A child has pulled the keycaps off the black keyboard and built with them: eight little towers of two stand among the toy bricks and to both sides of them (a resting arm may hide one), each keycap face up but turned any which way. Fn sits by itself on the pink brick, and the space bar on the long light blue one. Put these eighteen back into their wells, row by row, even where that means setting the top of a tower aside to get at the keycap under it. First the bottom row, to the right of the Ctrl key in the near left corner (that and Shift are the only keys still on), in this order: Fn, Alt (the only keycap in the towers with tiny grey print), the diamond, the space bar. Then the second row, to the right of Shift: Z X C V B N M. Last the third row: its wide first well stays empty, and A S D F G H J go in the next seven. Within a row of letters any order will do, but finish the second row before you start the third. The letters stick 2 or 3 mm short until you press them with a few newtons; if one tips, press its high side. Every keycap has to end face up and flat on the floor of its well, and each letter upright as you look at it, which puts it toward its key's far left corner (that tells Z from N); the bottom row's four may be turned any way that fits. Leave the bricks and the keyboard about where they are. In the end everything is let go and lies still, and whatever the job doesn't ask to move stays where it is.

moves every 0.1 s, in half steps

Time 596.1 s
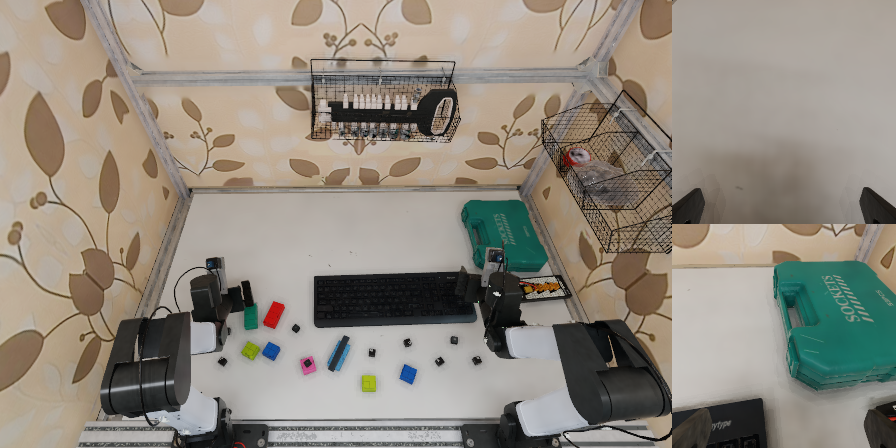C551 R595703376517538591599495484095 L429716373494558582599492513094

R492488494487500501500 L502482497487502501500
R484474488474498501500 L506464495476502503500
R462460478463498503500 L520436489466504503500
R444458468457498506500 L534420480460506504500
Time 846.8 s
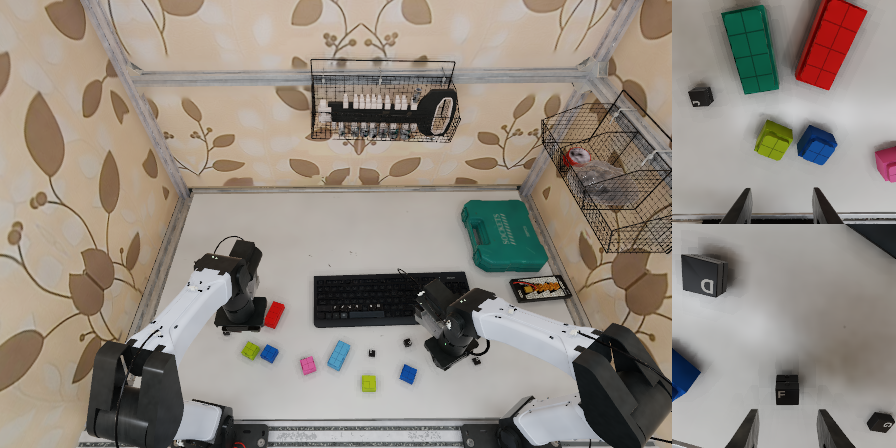C551 R562719324500600499588500548036 L450703336499600499600501499036

R497520505
R497520505
R497514505
R497510505
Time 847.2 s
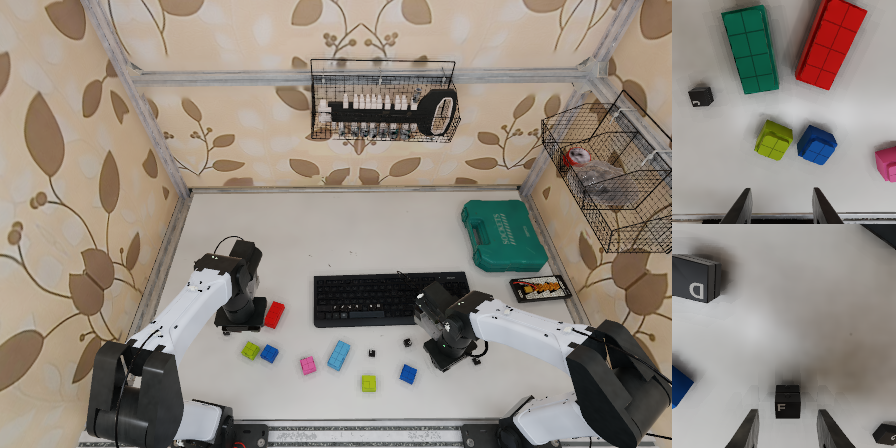C551 R562721324500600499588500548036 L450703336499600499600501499036

R497504505
R498504503
R499504502
R499504502
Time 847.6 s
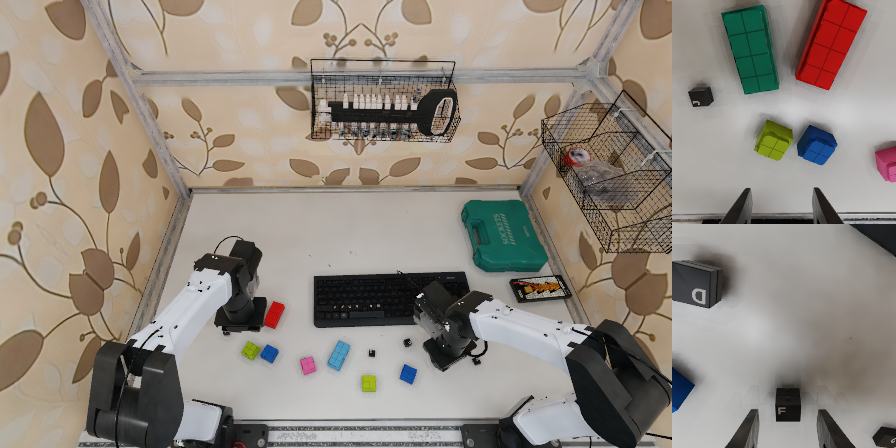C551 R562721324500600500588501548036 L450703336499600499600501499036

R499504502
hold
hold
hold
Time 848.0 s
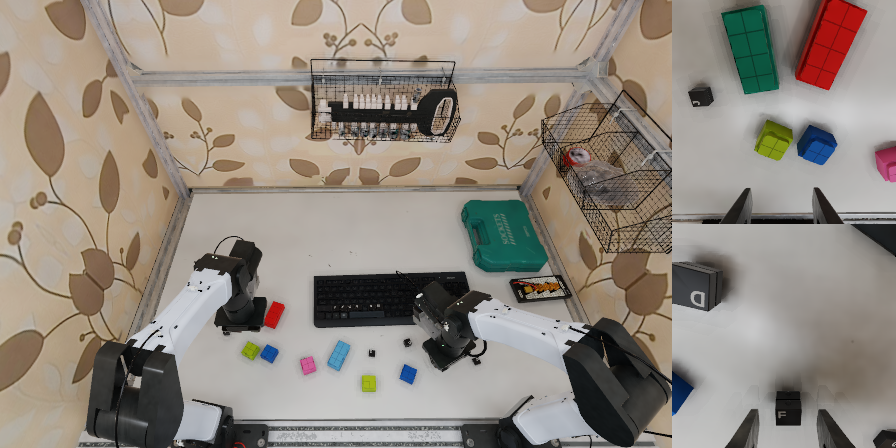C551 R562722324500600499587501548036 L450703336499600499600501499036

hold
R500500500500498500464
R500500500500498500464
R500500500500500500485
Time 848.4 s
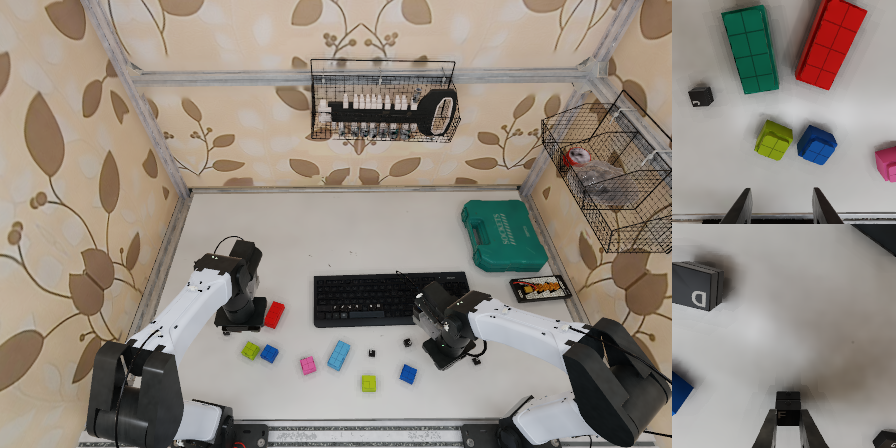C551 R562722324500600500587501549014 L450703336499600499600501499036

R500500500500500500487
R500500500500500500487
R500500500500500500487
R500468500
R500436500
R499436502
R499450502
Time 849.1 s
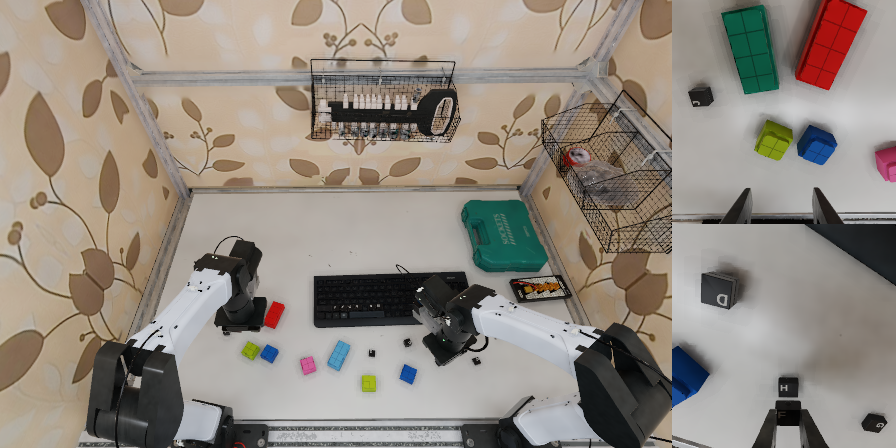C551 R561716325499600501587501549014 L450703336499600499600501499036

R505476493
R506488492
R502488497
R499488502
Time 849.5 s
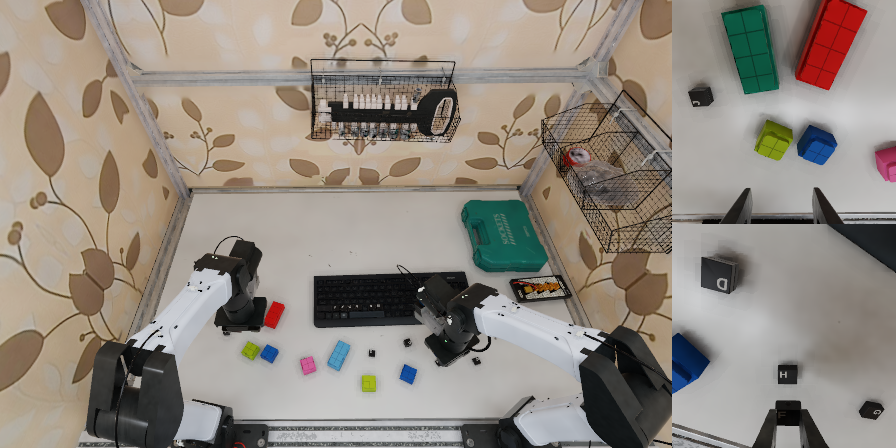C551 R562715324500600499587500549014 L450703336499600499600501499036

R497490505
R497492505
R498496503
hold
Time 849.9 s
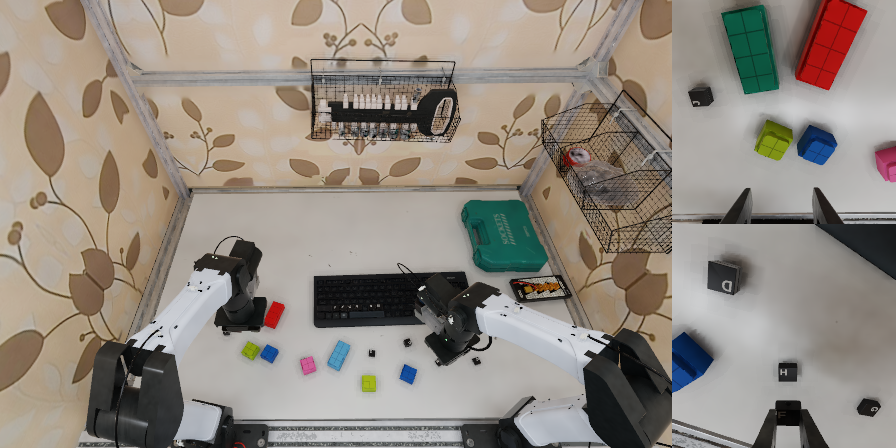C551 R562714324500600500587501549014 L450703336499600499600501499036

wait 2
R494498523502514501490
R488496545502526501490
R484512557500534500490
R489532554498536499490
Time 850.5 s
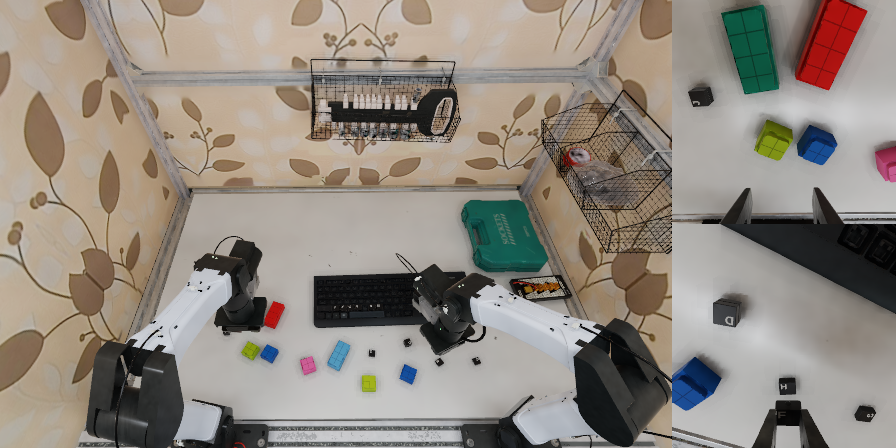C551 R559713330499600500591501541014 L450703336499600499600501499036

R494542543497532498490
R496538537500528500490
R493528537502524501490
R494520530503518502490
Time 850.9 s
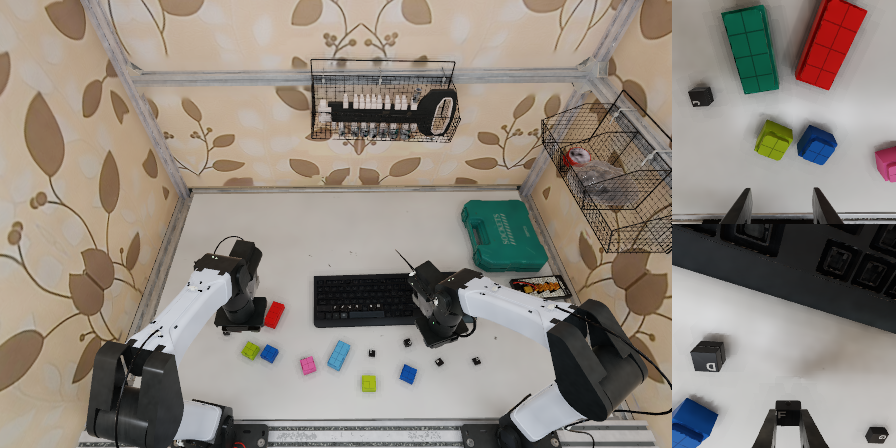C551 R558717334500600499595500531014 L450703336499600499600501499036

R497522522502518501490
R500524514502518501490
R502528511500518500490
R503532510498518499490
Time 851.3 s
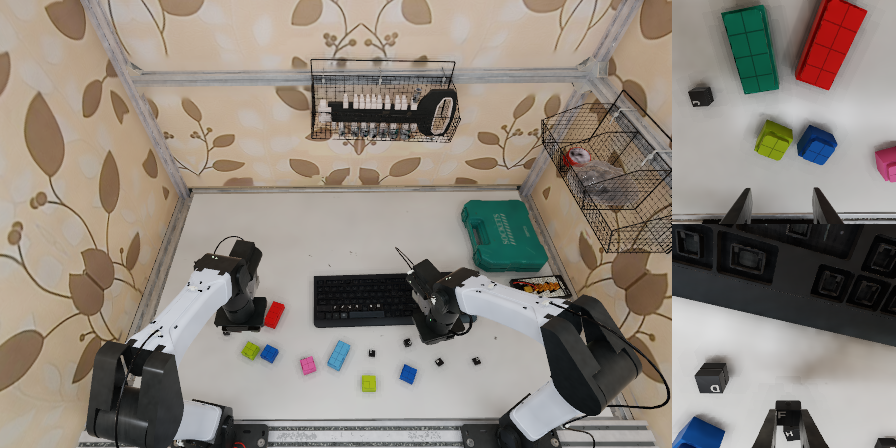C551 R557718336499600501597501525014 L450703336499600499600501499036

R505536506497518498490
R508534503497518498490
R509528501498514499490
R510524500498510499490
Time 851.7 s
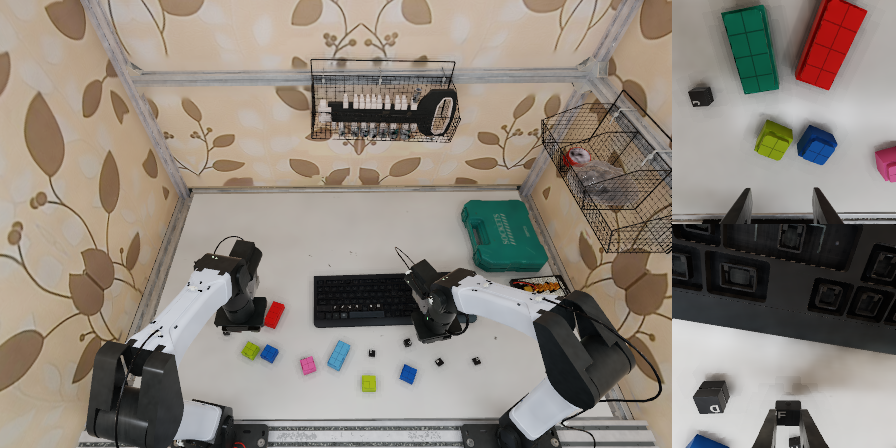C551 R556720337499600501598501519014 L450703336499600499600501499036

R512522496497508498490
R512520496495506497490
R513520495495506497490
R512520494495504497490
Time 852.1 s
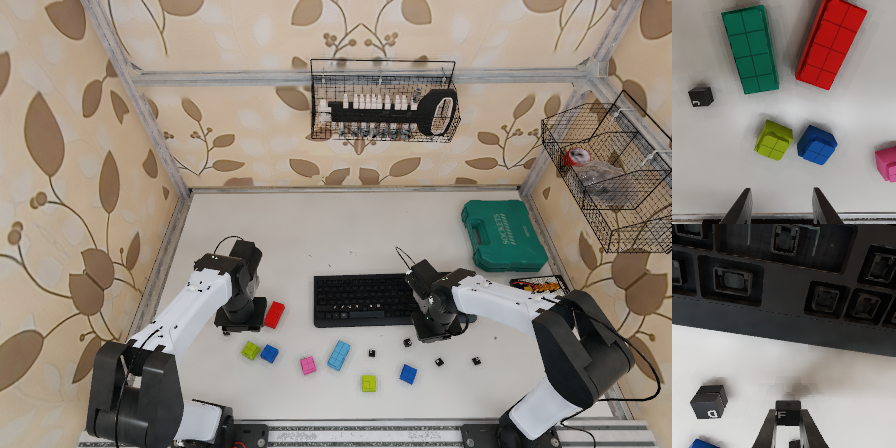C551 R557721338499600501598501518014 L450703336499600499600501499036

R512518494
R506512495
R503504500
hold
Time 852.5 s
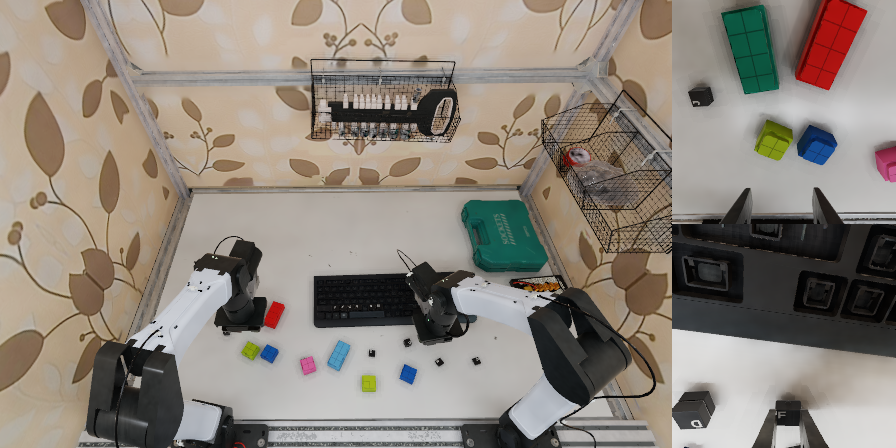C551 R558723337500600500599500517014 L450703336499600499600501499036

hold
hold
R500500500500500500523
R500500500500500500523
R500500500500500500519
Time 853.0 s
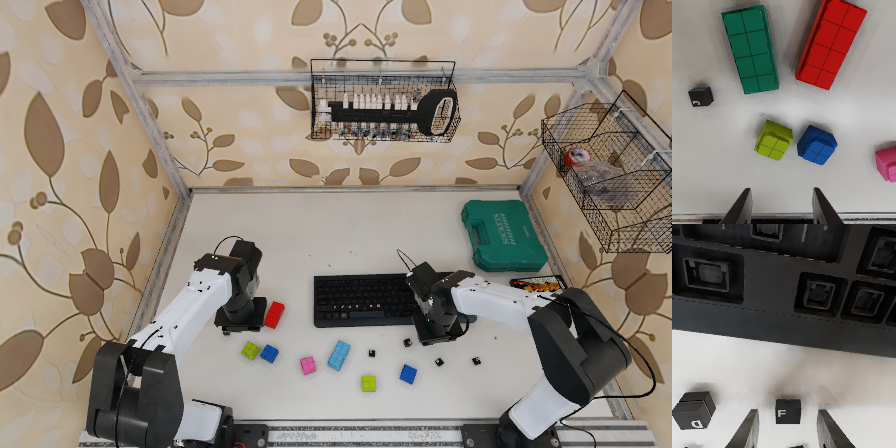C551 R558723337500600500599500517036 L450703336499600499600501499036

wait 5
R500486500
R500472500
R472448498500496500500
R440424499502490501500
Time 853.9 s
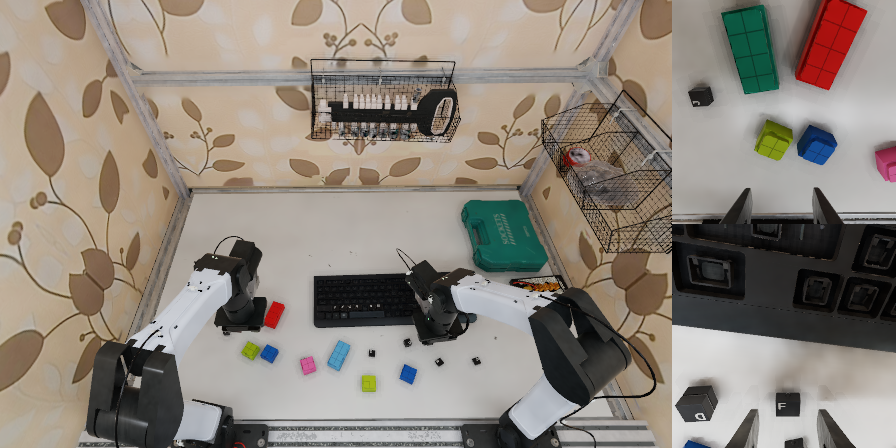C551 R556720337500600499599500517036 L450703336499600499600501499036

R432436499503490502500
R447464492502492501500
R476494483
R484504484495498497500
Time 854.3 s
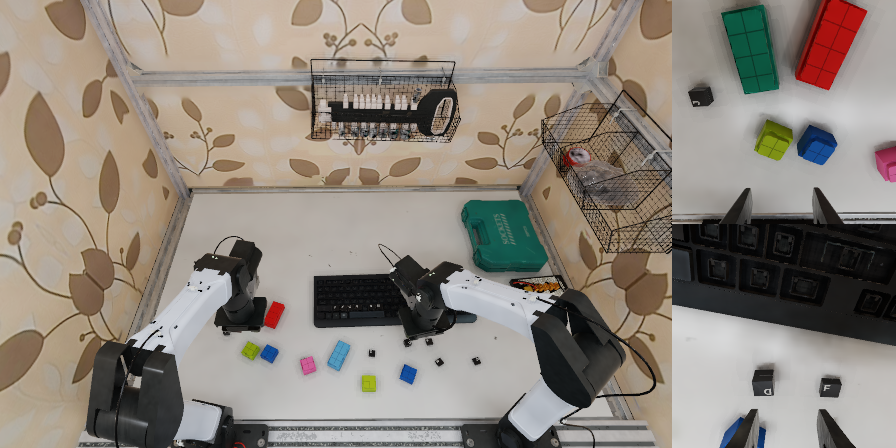C551 R548715337499600501598501521036 L450703336499600499600501499036

R481504489
R477502494
R477500498500496500500
R476500500
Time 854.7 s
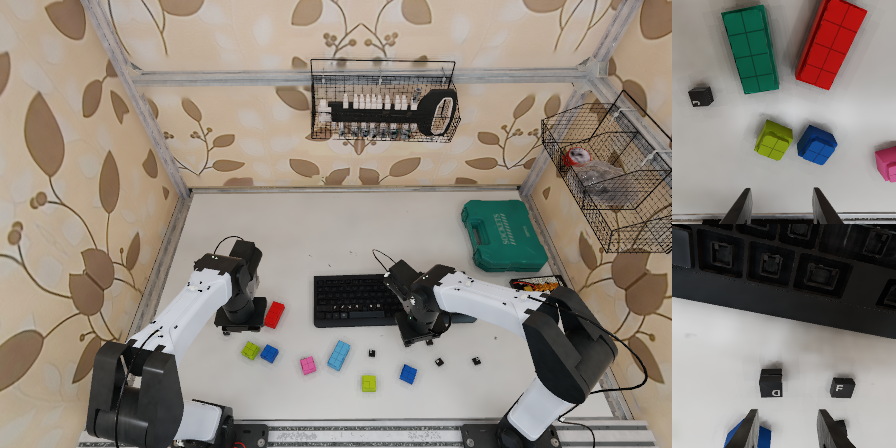C551 R547717336501600499598500522036 L450703336499600499600501499036

R479496502
R482492502
R485490504
R487490505
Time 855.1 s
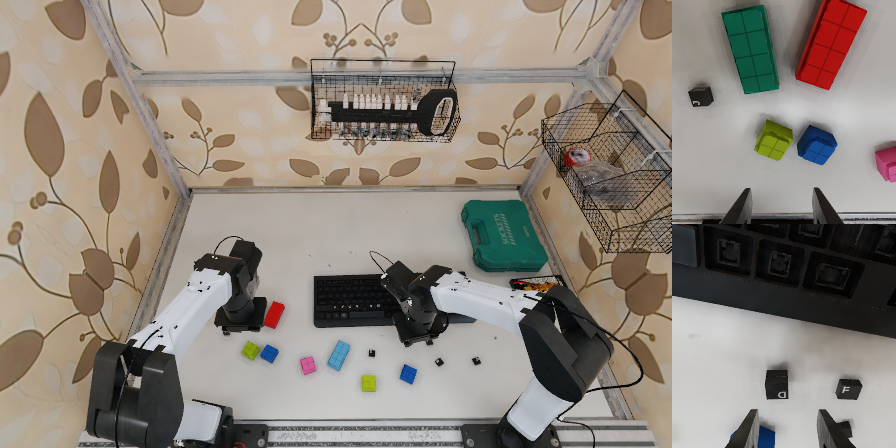C551 R546717335501600499598499522036 L450703336499600499600501499036

R488492504
R488492504
R489494502
R494496501
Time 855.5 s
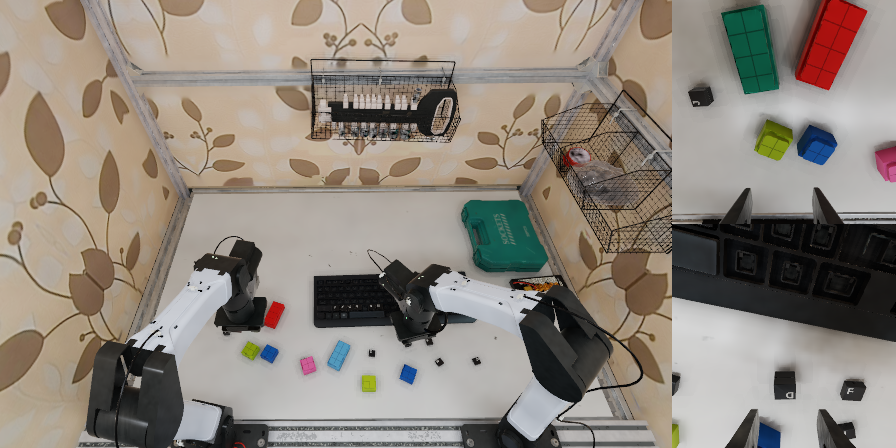C551 R544717336500600500597500523036 L450703336499600499600501499036

hold
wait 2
R500508500500498500500
R500514500
R498520499
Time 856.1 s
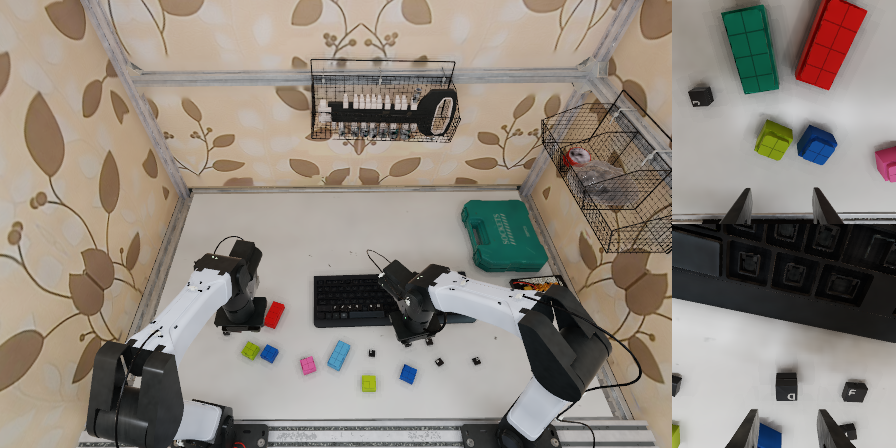C551 R544717336500600500597500523036 L450703336499600499600501499036

R500522497
R502526497
R503526495
R503526495
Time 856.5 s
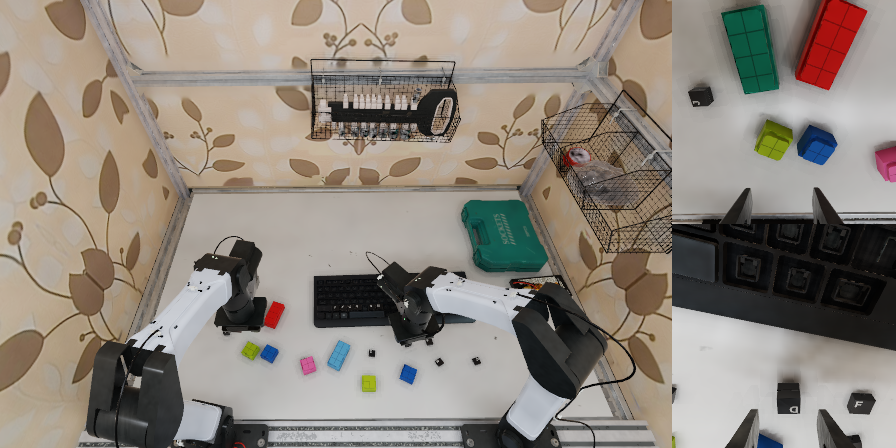C551 R544719336500600500597500523036 L450703336499600499600501499036

R503520495
R503514495
R503510495
R503508495
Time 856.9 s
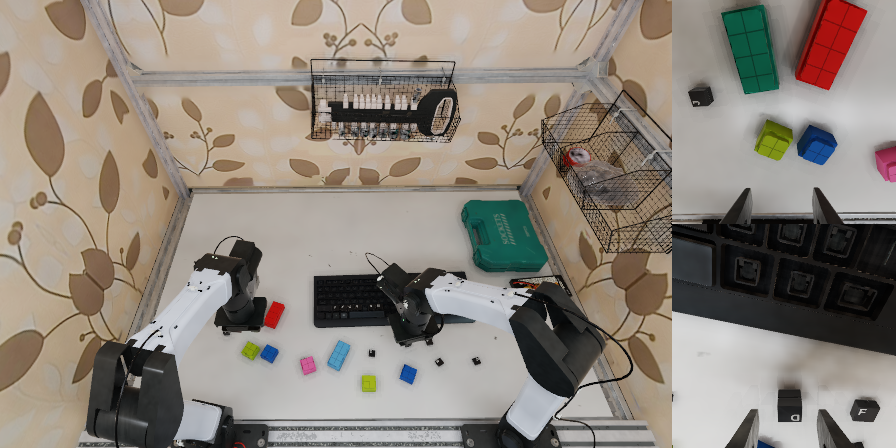C551 R543721337499600500597500523036 L450703336499600499600501499036

R505508493
R505508493
R502504497
hold
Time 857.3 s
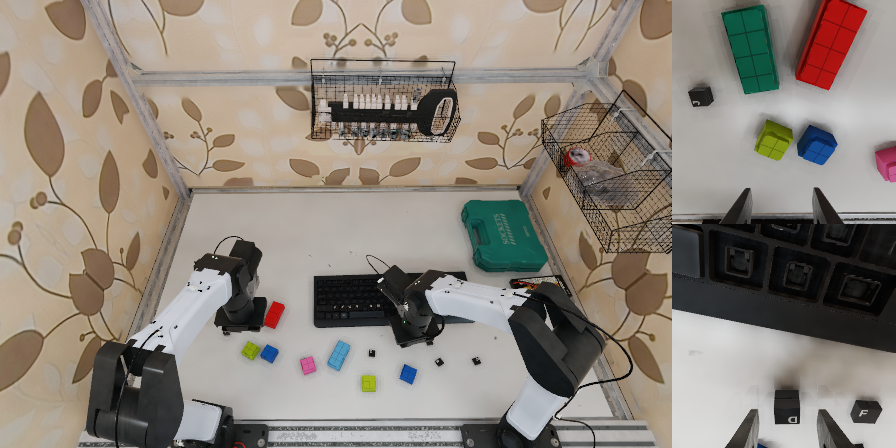C551 R544721336500600500597500523036 L450703336499600499600501499036

hold
hold
R500500500500498500464
R500500500500498500464
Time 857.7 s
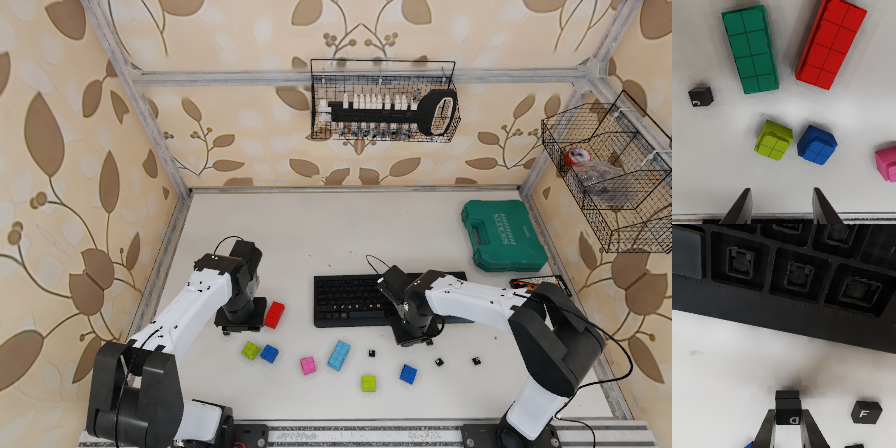C551 R544721336500600500597500524015 L450703336499600499600501499036

R500500500500498500485
R500500500500498500487
R500500500500498500487
R500500500500500500487
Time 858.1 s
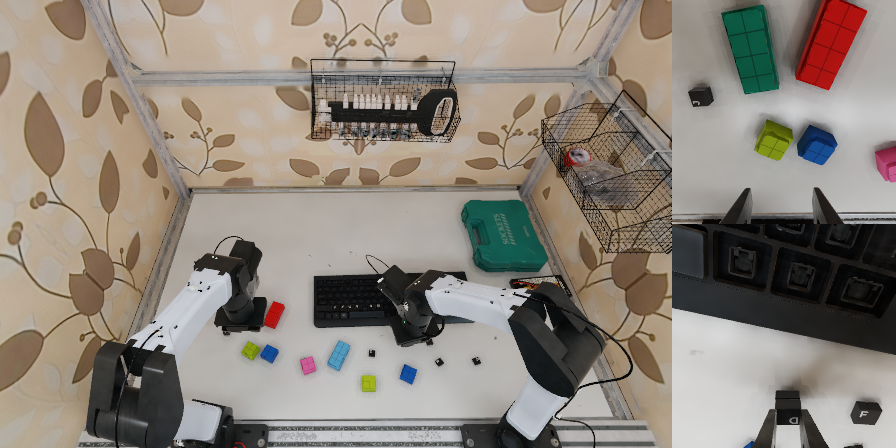C551 R544721336500600500597500525014 L450703336499600499600501499036

R500468500
R500436500
R499438502
R498448503
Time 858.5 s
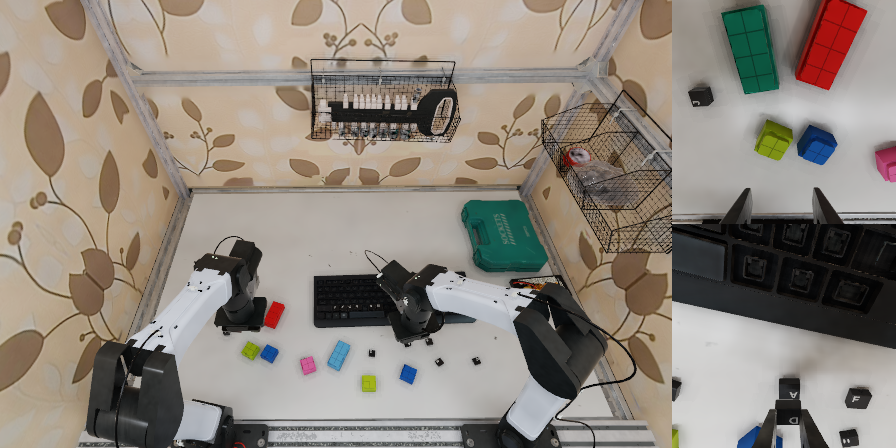C551 R543718337500600500597500525014 L450703336499600499600501499036

R504468498
R505478496
R500480500
R499480502
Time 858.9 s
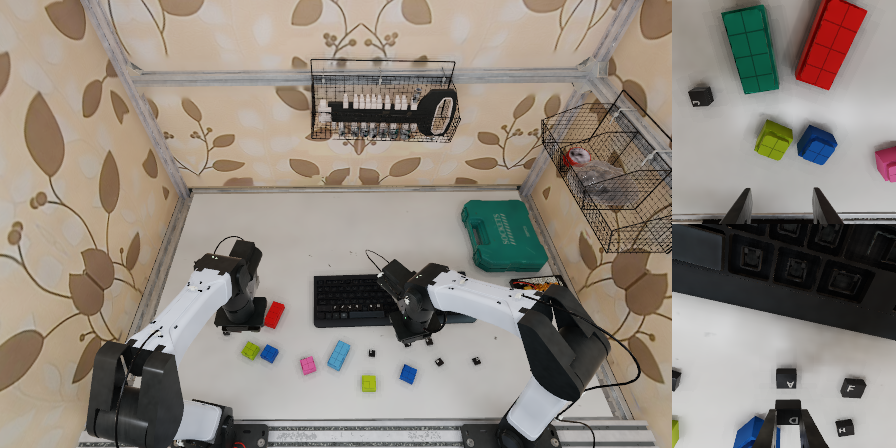C551 R544716336501600499597499525014 L450703336499600499600501499036

R497480505
R497484505
R498490503
hold
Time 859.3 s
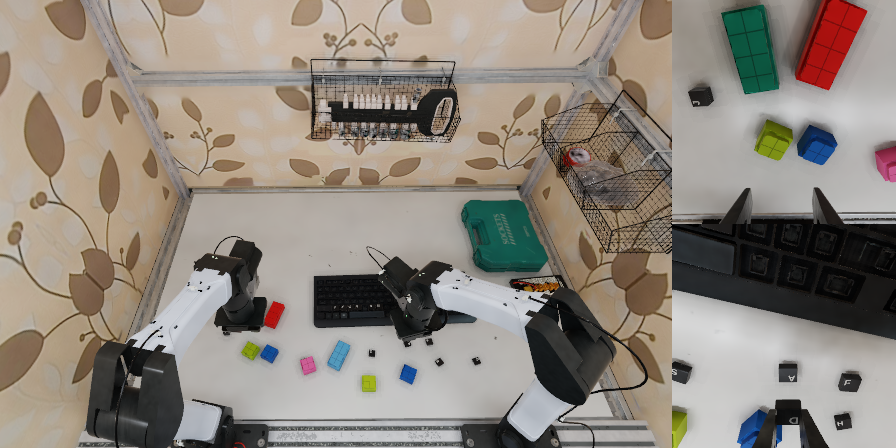C551 R544713336499600500597500525014 L450703336499600499600501499036

hold
hold
hold
R497500500500486500490
R496498502500474500490
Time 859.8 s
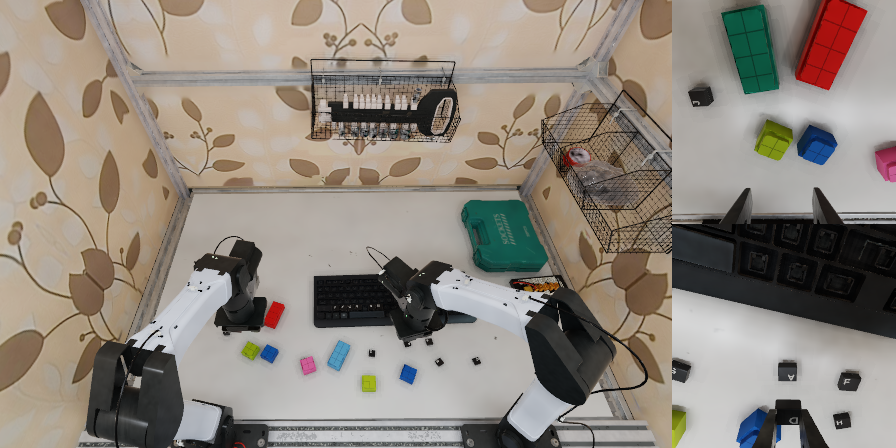C551 R544713336500600500597500525014 L450703336499600499600501499036

R492496501500460500490
R489498502500450500490
R484500501498442499490
R486504500498440499490
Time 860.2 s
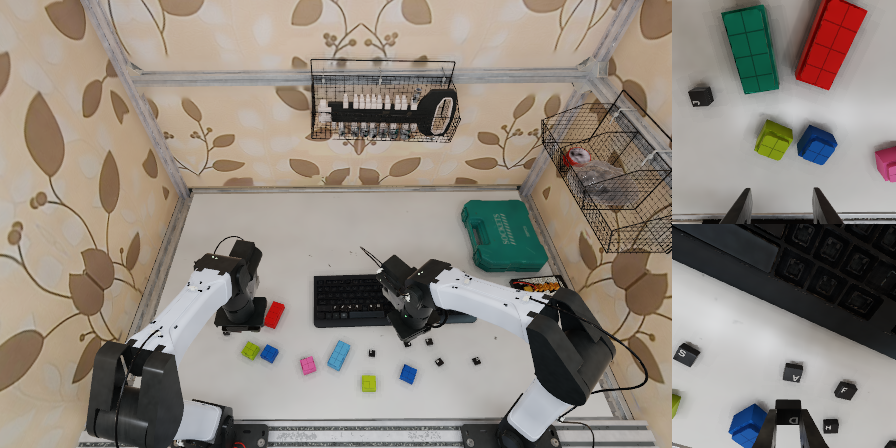C551 R542711337498600502588501547014 L450703336499600499600501499036

R486508500497438498490
R488514499496438495490
R488518499496438495490
R487518498496438495490
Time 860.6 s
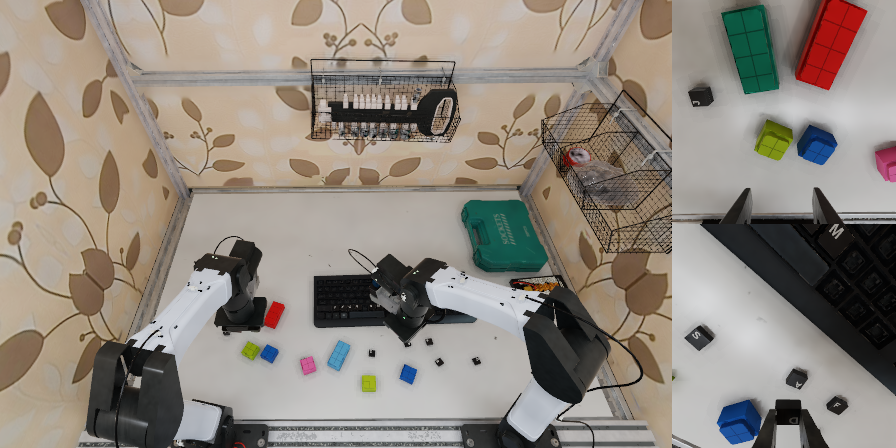C551 R539711337498600502572501569014 L450703336499600499600501499036

R488518499496438495490
R487518501496438495490
R487520501498438496490
R488520499498438496490
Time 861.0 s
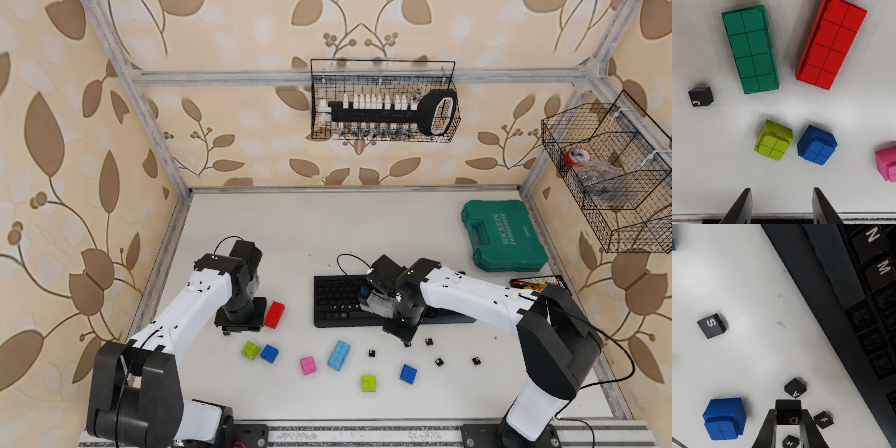C551 R537712337498600501550500587014 L450703336499600499600501499036

R488522499498438496490
R487522501495438497490
R486524502497438498490
R486524502497438498490
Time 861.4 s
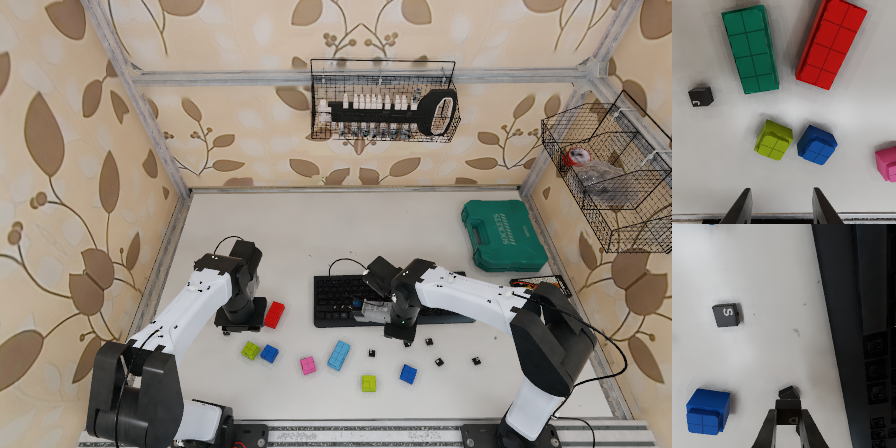C551 R536713337499600501524500597014 L450703336499600499600501499036

R487524501497436498490
R486526502497436498490
R485526504498436499490
R485526504498438499490
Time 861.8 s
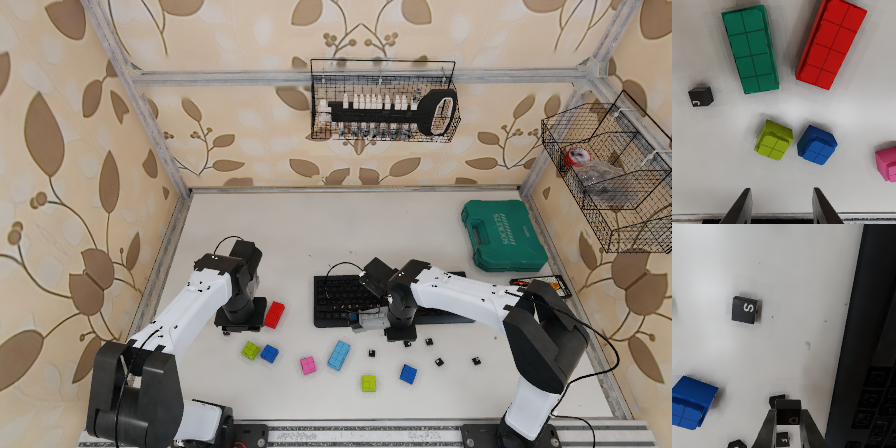C551 R535714337499600500495500600014 L450703336499600499600501499036

R486528502498438499490
R486528502498438499490
R487530501498438499490
R489530502498438499490
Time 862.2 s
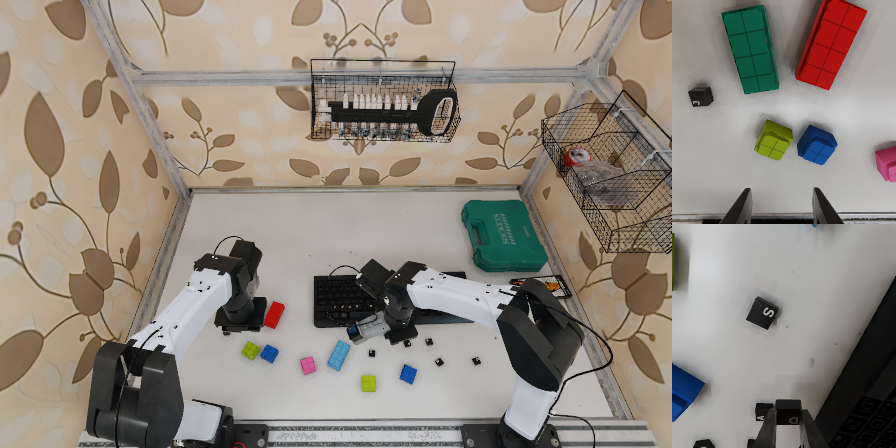C551 R533716337499600500467499595014 L450703336499600499600501499036

R490530500497438498490
R493532500497436498490
R494534498497436498490
R495534497497436498490
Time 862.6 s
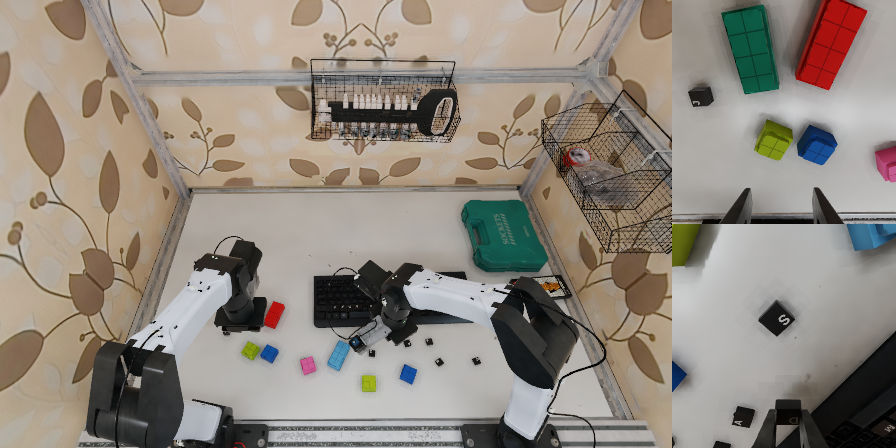C551 R532718338498600501445498583014 L450703336499600499600501499036

R498534496497436498490
R500536493496438495490
R504536491496442495490
R505536489495446494490
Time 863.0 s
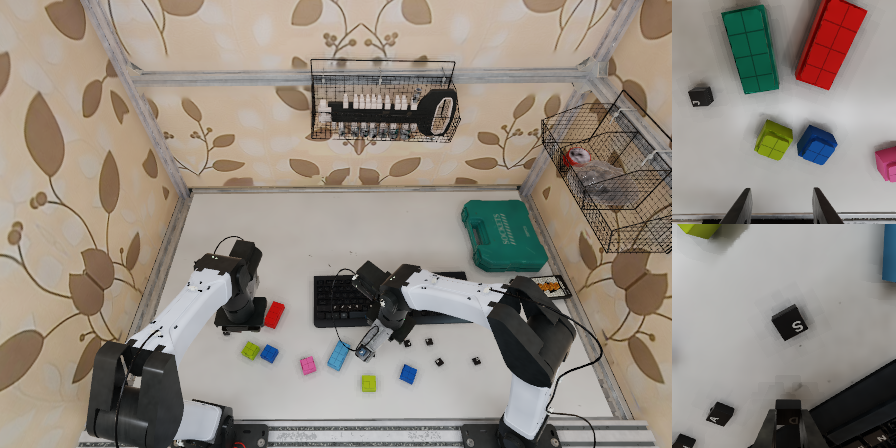C551 R530719339497600502424496565014 L450703336499600499600501499036

R508534489495462494490
R509532487493476493490
R512530486493486493490
R512530486492492494490
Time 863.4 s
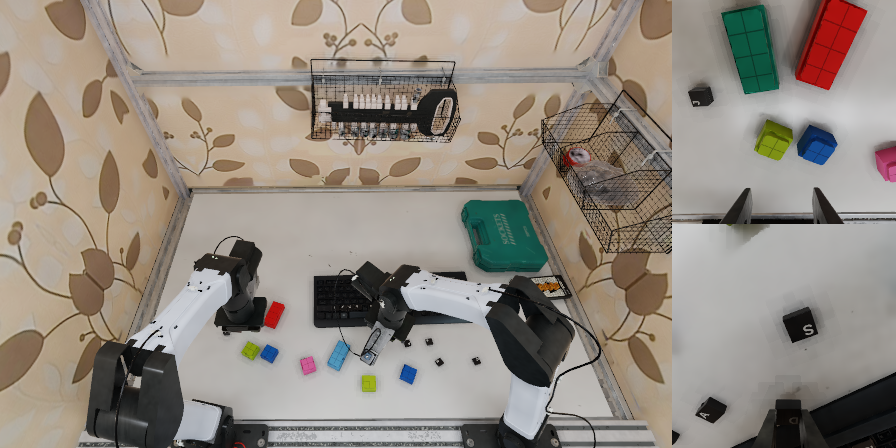C551 R530719339497600502416496553014 L450703336499600499600501499036

R510528485492494494490
R510528485492496494490
R509524487492498494490
R506514492495498497490
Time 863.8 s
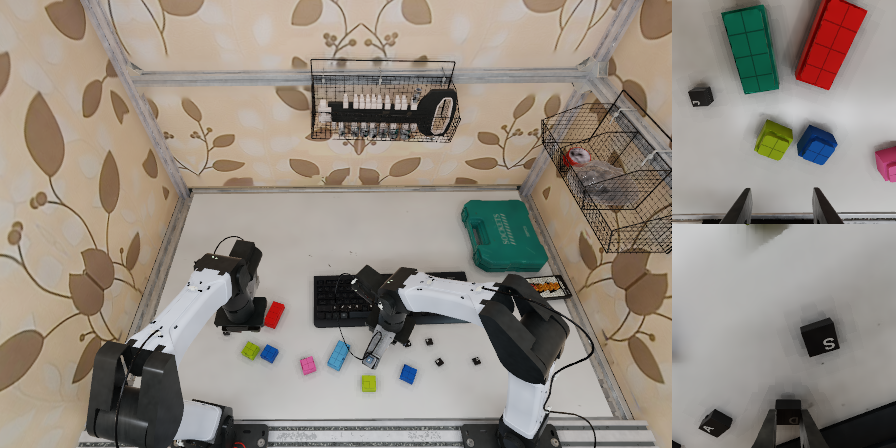C551 R531723338500600500414500552014 L450703336499600499600501499036

R501504496
hold
hold
hold
R500500497499500502523 L479500509500498500500
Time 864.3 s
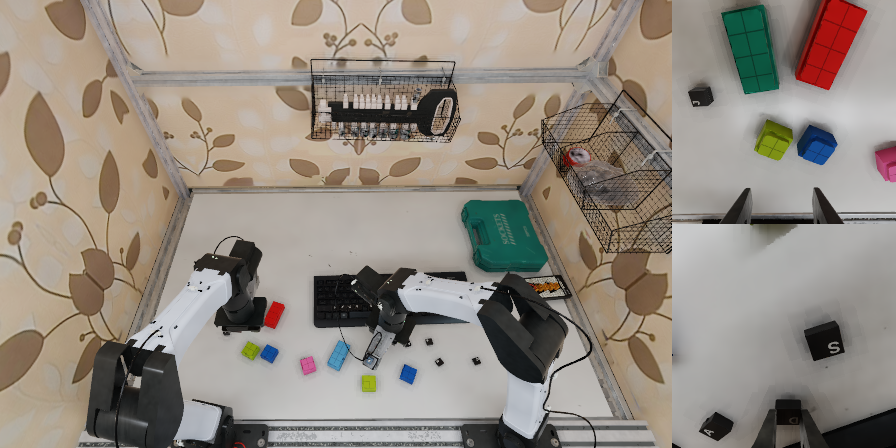C551 R532723338500600499414501551015 L450703336499600499600501499036

R500500497499500502523 L457498519
R500500500500500500519 L436510528500496500500
L430520536
L438526539
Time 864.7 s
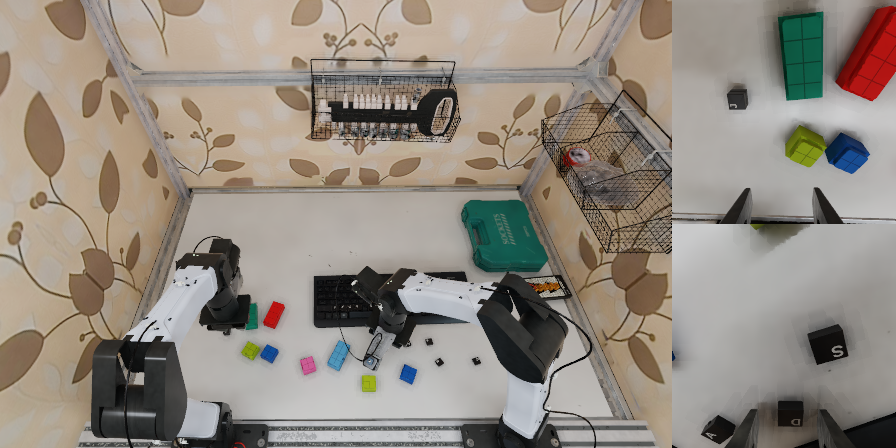C551 R532723337500600498414501551036 L440705337499600496600501505036

R499484502 L445540542503506500500
R499472502 L450552543504506501500
R499470502 L463548535504506501500
R498462503502514501500 L477552523
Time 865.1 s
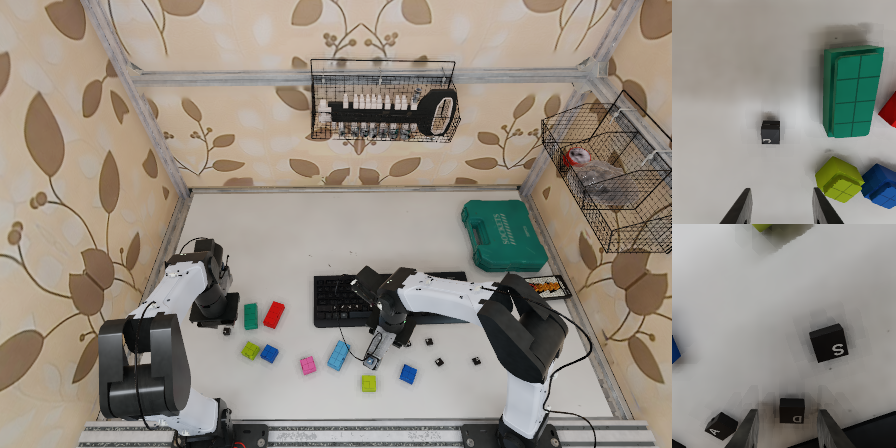C551 R532723337501600498414502551036 L433711342499600497600501506036

R499458504502526501500 L486552517503504500500
R506450502503542502500 L491540513
R512444504503552502500 L494526513
R520442502503558502500 L497514510
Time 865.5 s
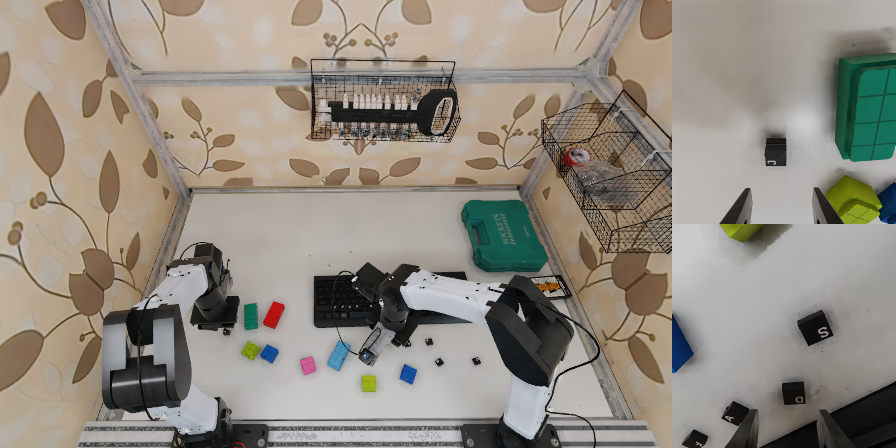C551 R532718337501600498423502564036 L431716343499600497600501505036

R528444505503562502500 L500510507
R534450504502562501500 L499510504
R541454505502564501500 L499510502
R543460501502564501500 L500508500
